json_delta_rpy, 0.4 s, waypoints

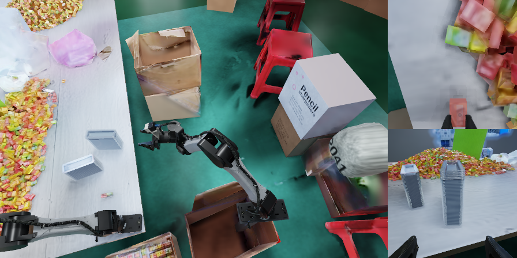R 368 207 99, 9 100 -3, 100 -9 -2, 70. L -83 803 33, 2 26 -96, 100 -1 2, 15. Camera -146 -20 990, 52 -3 -86, -9 -100 -2

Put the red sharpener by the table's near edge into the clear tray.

{"right": {"position": {"x": 0.0, "y": 0.0, "z": -0.1}, "grip": 0.76}, "left": {"position": {"x": 70.4, "y": -151.4, "z": 50.9}, "rotation": {"roll": 0.0, "pitch": 0.8, "yaw": 2.9}, "grip": 0.09}}
